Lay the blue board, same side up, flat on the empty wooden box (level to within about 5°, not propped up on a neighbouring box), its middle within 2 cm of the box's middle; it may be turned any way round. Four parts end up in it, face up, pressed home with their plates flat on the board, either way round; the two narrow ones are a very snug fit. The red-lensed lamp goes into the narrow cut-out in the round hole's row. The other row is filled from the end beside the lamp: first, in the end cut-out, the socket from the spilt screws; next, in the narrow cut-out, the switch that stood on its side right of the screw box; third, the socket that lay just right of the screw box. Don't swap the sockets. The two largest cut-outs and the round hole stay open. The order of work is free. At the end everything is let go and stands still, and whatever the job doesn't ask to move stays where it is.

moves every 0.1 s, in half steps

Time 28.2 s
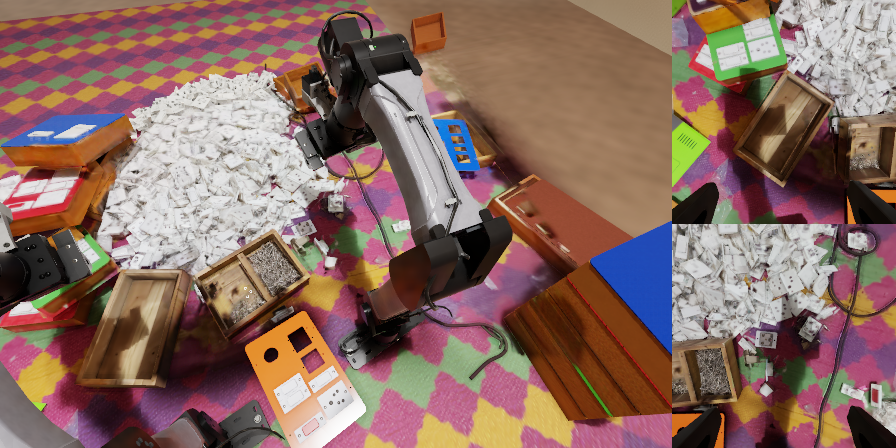C555 R500603368474589537584502555092 L401604300474589538581498558092

R512506521497516500460
R524510542494532501460
R535516560492546501470
R542512571493556502489
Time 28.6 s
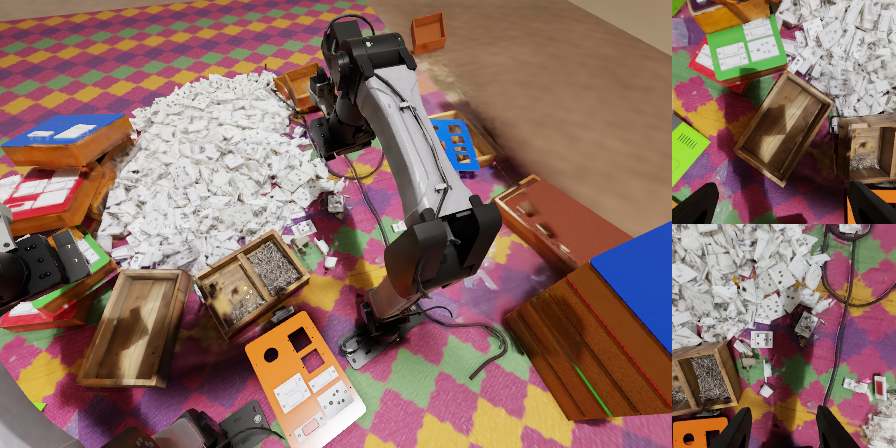C555 R503607372479592534590505544046 L401604300474589538581498558092

R548504573498560503494
R553500573500562503500
R557502571502562501500
R560506571502562501500
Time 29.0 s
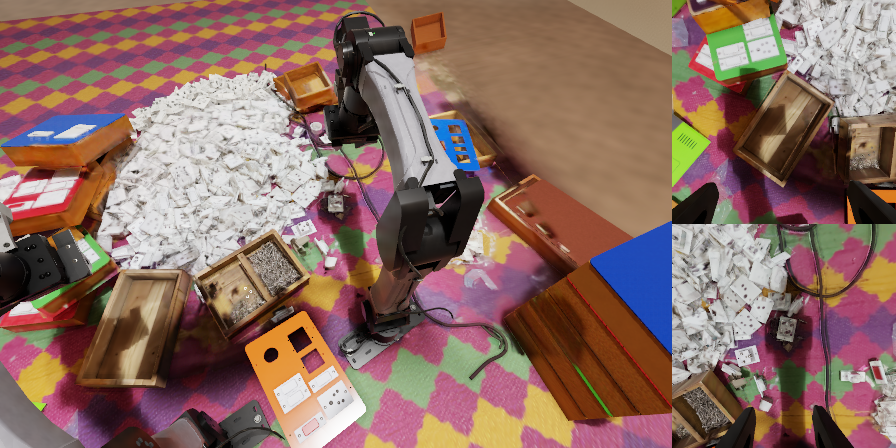C555 R510610382487593534598507517042 L401604300474589538581498558092

R562508568502562501500
R566508566503562500500
R569510565503564500500
R571512562504564498500
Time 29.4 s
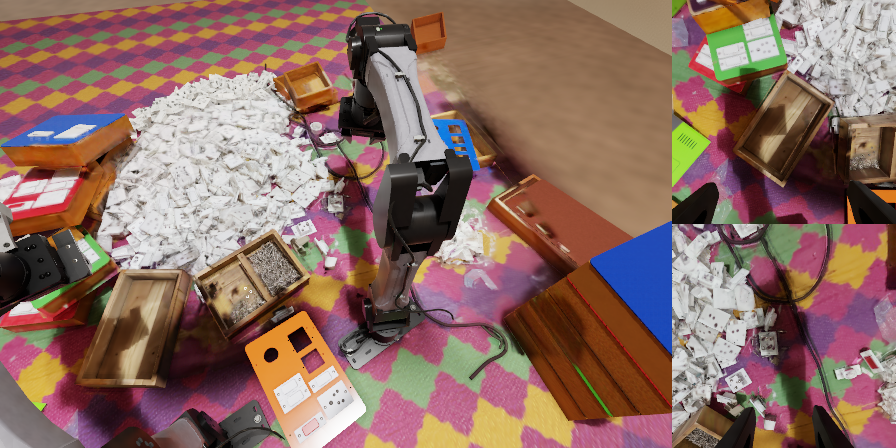C555 R518614390496594534599507492042 L401604300474589538581498558092

R575514560504564498500
R579516558504564498500
R581516555505564496500
R583518553505564496500
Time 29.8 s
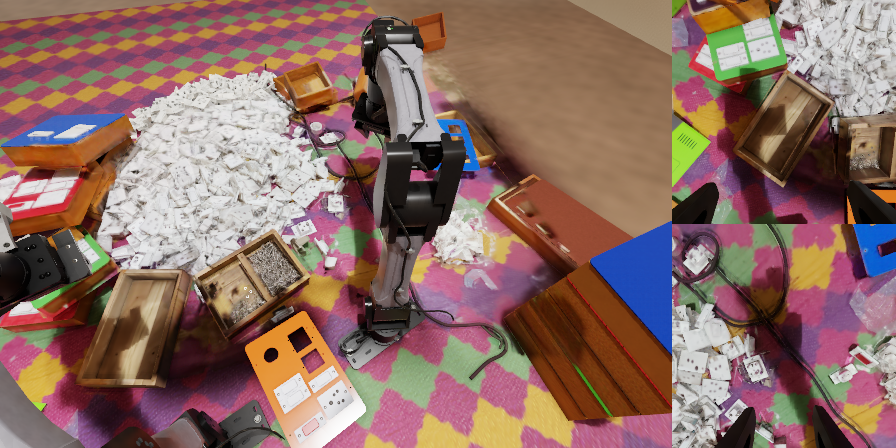C555 R530619398506595532592507460042 L401604300474589538581498558092

R585520550505564496500
R586520548506564495500
R590522543505564494500
R592524540505564494500
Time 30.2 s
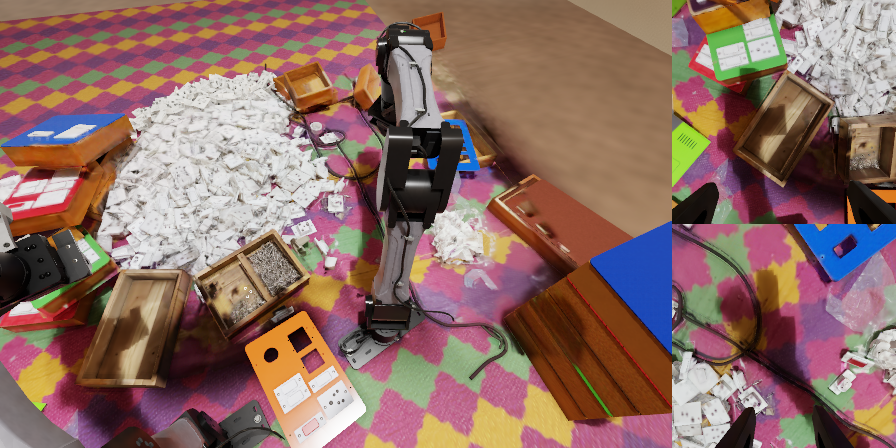C555 R542624405515595528576506436042 L401604300474589538581498558092

R594526534506564492500
R596528531506564492500
R597528526506562492500
R598528525507562490500
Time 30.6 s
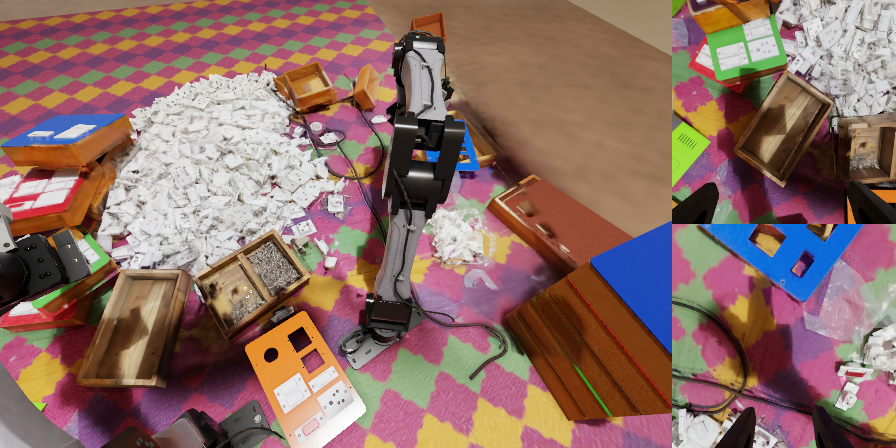C555 R553630408523595523558506419042 L401604300474589538581498558092

R600530519505562489500
R598532515505562489500
R597534514507560488500
R596538511507558488500
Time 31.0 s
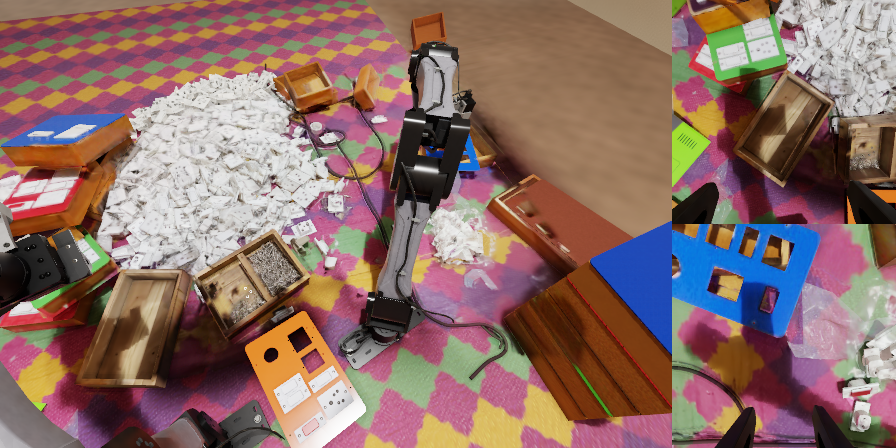C555 R568637411531594516530507405042 L401604300474589538581498558092

R595542512505554486500
R593544516505552486500
R569528511504538488500
R556530511503530490500
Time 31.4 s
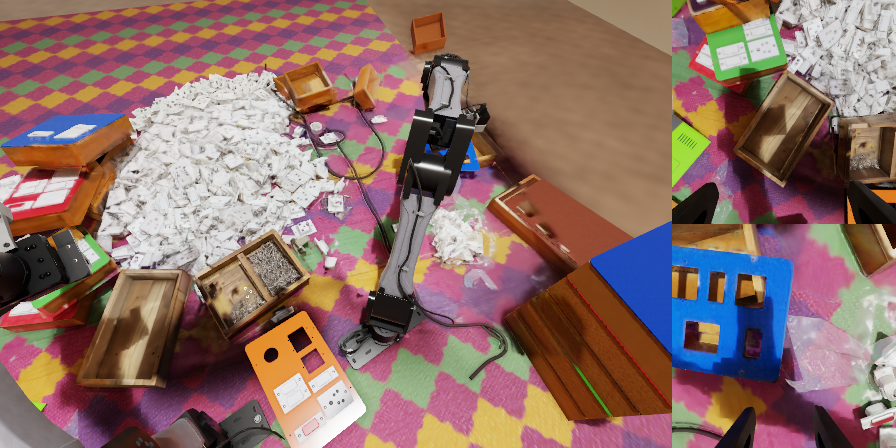C555 R578644412536593511511508401042 L401604300474589538581498558092

R551528512503524490500
R553530516503524490500
R545526510500520490500
R538524508497514490500
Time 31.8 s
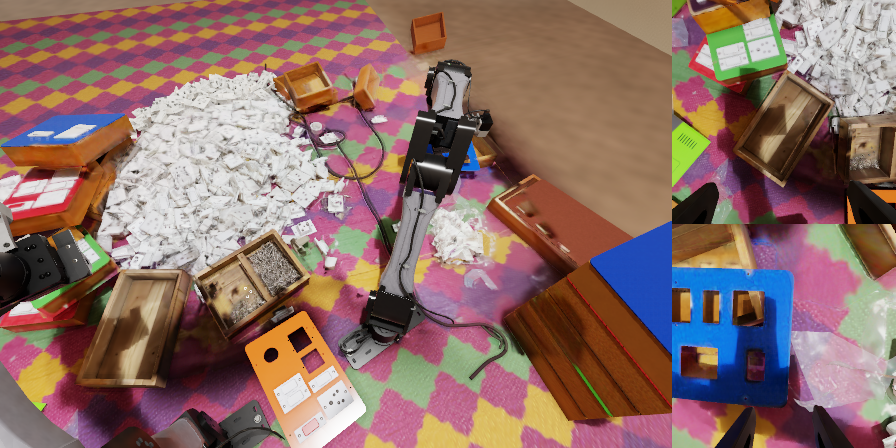C555 R582649415537592509502509400042 L401604300474589538581498558092

R531518508497510490500
R530516510499510492500
R530518507499510492500
R528518506496510492500
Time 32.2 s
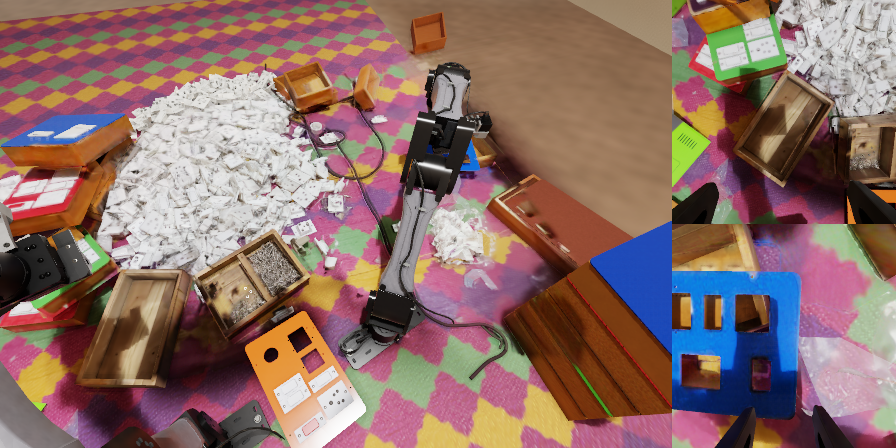C555 R584652417538592510501510401042 L401604300474589538581498558092

R528518503496508492500
R528518503496508492500
R526520499496508492500
R526516499496508492500
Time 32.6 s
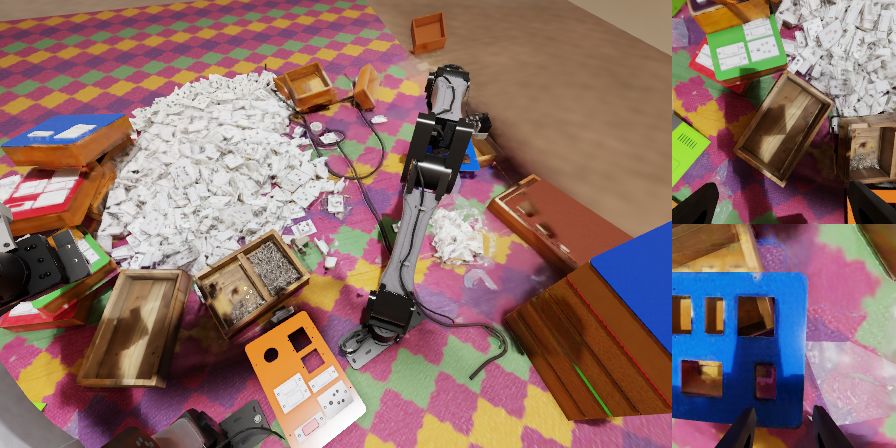C555 R585653419538592510501510401042 L401604300474589538581498558092

R525512496496508492500
R524508495496508492500
R522504494496508492500
R522504494496508492500
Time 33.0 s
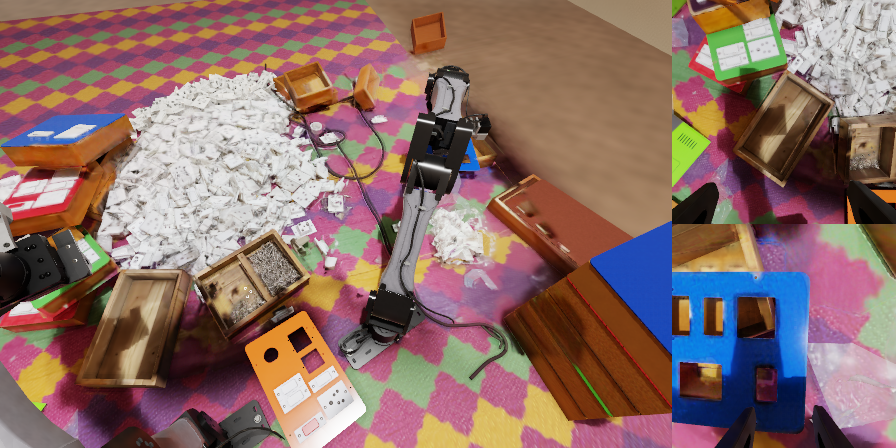C555 R585654419538592510501510401042 L401604300474589538581498558092

R522504494496508492500
R519506491495506494500
R511504491495504496500
R505500494
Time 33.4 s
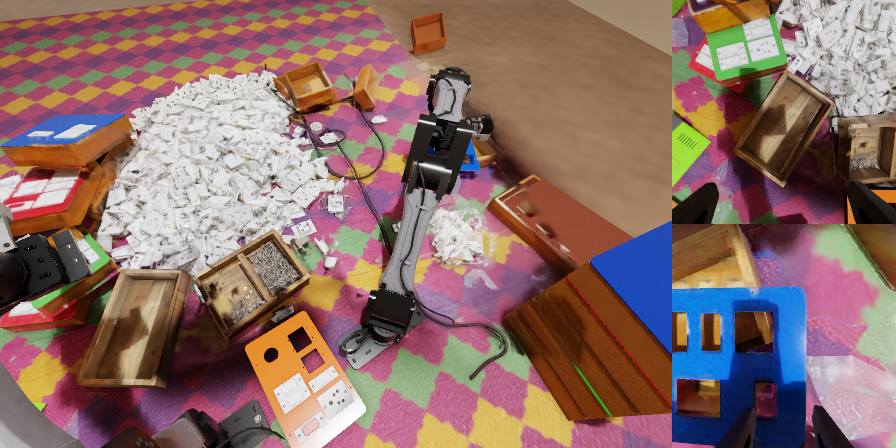C555 R588655419542591508498510400042 L401604300474589538581498558092

R501498496
R498500496
R496500495
R495502496
R495502496
R496502495
R497502498
R497502498
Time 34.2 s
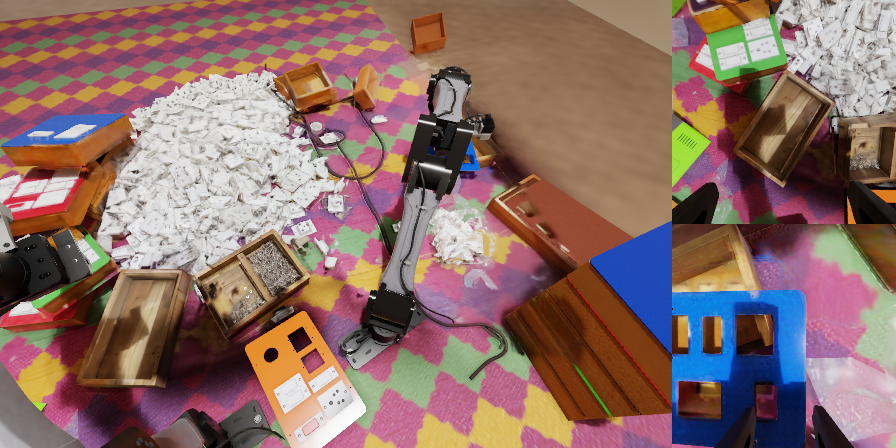C555 R588655419542590508498510400042 L401604300474589538581498558092

R497500498
hold
hold
R494512495
R488524493500502500500
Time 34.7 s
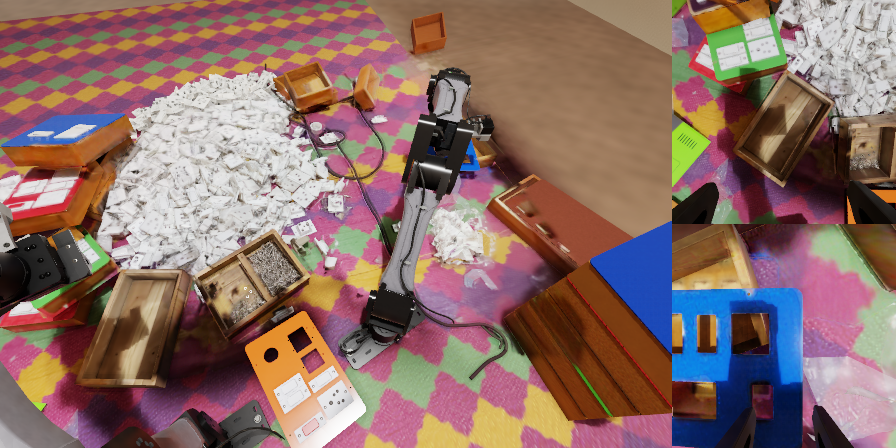C555 R588657417541591505497507400042 L401604300474589538581498558092

R489522495
R495508506508502496500
R504496518514500495500
R504490518514500495500
